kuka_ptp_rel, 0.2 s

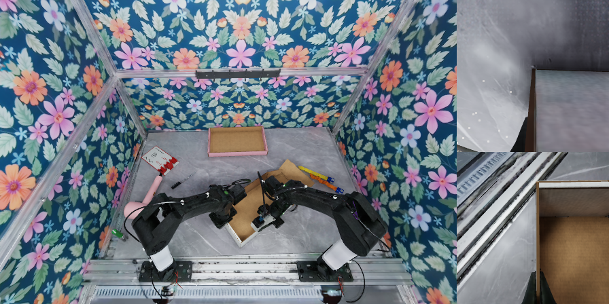R joints 35 94 53 -49 -42 -91, 145 -68 59, -41 52 -75, 79 61 -1, 4. L joints -50 99 60 -51 -1 -87, 187 86 25, 0 1 -100, 61 -79 -1, 10. Camera -107 50 910, 61 1 -79, 0 -100 -2

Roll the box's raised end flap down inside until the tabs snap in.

R: PTP_REL {A1 -0.19, A2 -0.13, A3 0.42, A4 -0.97, A5 -0.23, A6 -0.19}
R: GRIP(16.9)
L: PTP_REL {A1 0.04, A2 0.01, A3 0.02, A4 -0.07, A5 0.00, A6 -0.02}
L: GRIP(0.0)
